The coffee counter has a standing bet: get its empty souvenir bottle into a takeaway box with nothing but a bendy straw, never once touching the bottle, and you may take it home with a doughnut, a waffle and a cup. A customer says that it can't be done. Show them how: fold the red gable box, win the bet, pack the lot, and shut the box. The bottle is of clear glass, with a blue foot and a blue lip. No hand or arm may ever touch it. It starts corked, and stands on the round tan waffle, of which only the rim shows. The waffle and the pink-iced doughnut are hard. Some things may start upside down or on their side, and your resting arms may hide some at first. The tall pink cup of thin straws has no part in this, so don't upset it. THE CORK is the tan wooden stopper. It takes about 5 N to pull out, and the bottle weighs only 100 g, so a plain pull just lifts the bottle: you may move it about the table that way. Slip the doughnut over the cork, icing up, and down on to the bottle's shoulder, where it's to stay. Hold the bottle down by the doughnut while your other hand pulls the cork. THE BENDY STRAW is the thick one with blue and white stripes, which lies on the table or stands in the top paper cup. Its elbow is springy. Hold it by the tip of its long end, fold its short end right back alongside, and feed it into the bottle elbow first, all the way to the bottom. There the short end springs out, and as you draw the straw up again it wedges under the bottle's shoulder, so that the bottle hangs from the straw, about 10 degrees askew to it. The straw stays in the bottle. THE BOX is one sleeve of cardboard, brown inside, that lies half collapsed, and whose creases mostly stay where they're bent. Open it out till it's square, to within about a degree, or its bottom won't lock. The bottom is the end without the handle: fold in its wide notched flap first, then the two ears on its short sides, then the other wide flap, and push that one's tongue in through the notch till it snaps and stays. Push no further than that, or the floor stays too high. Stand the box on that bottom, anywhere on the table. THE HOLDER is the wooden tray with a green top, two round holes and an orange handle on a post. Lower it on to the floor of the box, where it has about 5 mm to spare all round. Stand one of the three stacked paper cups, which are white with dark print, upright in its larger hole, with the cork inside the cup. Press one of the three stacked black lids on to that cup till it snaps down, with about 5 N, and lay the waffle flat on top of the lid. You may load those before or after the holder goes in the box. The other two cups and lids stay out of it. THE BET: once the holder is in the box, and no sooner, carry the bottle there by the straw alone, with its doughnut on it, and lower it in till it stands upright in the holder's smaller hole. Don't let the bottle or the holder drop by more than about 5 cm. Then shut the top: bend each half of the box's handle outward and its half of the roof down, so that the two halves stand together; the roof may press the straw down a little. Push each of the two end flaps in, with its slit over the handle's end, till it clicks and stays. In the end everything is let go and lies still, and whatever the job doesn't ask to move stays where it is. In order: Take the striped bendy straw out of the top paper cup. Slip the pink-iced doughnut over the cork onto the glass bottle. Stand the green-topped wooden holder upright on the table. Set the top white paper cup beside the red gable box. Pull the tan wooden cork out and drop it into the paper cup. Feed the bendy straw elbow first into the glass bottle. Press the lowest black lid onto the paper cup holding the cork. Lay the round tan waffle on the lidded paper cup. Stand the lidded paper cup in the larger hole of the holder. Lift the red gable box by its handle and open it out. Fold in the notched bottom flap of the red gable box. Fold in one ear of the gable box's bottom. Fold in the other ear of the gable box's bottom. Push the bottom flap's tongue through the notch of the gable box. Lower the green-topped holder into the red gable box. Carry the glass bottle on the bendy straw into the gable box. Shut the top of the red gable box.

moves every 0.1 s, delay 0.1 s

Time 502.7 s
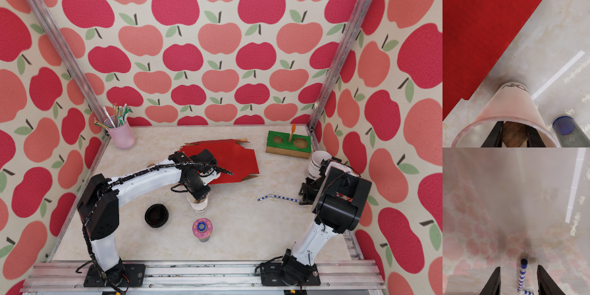C550 R581711358469595507474499403037 L474695354515598514567501425023

R498504495 L497517501
R498505495 L497516501
R498504495 L496513501
R498504495 L496510501
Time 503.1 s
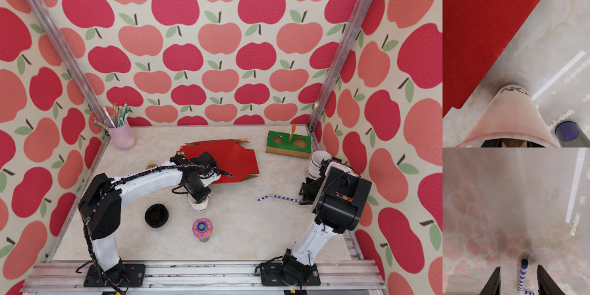C550 R581711358470595507474499403037 L474698354515598514567501425023

R497504495 L496508501
R497505495 L496508501
R498504495 L495508500
R498504495 L495507500
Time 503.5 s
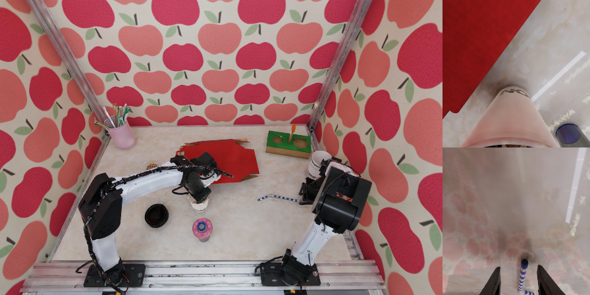C550 R581711358470595507474499403037 L474699354515598515567501425023

R498505495 L496505500
R497505495 L496504501
R498504495 L496504500
R498504495 L496504500
R498504495 L496504500
R497505495 L496504500
R498504495 L496504500
R498504495 L496504500
R498504496 L497502501
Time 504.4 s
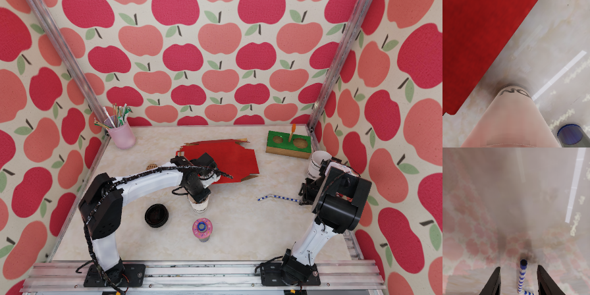C550 R581711358469595507474499403037 L473700354514598514567501425023

R498504496 L499501501
R498504496
R498504496
R498504496
R498503496
R498503497
